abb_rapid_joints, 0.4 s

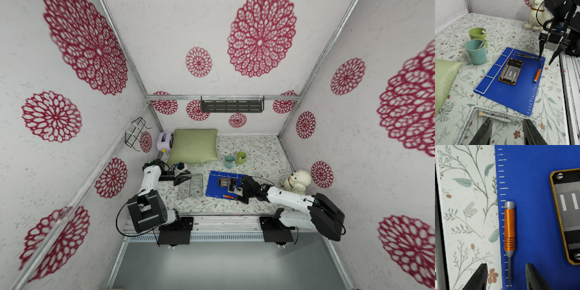R joints 48 71 29 -18 -18 -25, 147 -65 56, 11 55 -82, 98 -21 -1, 39. L joints 20 80 56 -80 64 102, 224 228 202, 23 -88 -43, -97 -26 2, 34. Camera -127 64 887, 66 -1 -75, -1 -100 1
T_ROB_R: MoveAbsJ [47.9,71.4,29.3,-17.5,-18.1,-24.8], vmax, fine, tool0;
T_ROB_R: g_MoveTo 38.9;
T_ROB_L: MoveAbsJ [20.5,79.6,56.4,-80.2,63.5,102.3], vmax, fine, tool0;
T_ROB_L: g_MoveTo 34.0;

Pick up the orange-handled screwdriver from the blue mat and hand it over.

T_ROB_R: MoveAbsJ [48.5,78.3,25.0,-0.6,-20.1,-22.5], vmax, fine, tool0;
T_ROB_R: g_MoveTo 37.6;
T_ROB_L: MoveAbsJ [20.5,79.6,56.4,-80.0,63.5,102.3], vmax, fine, tool0;
T_ROB_L: g_MoveTo 33.4;
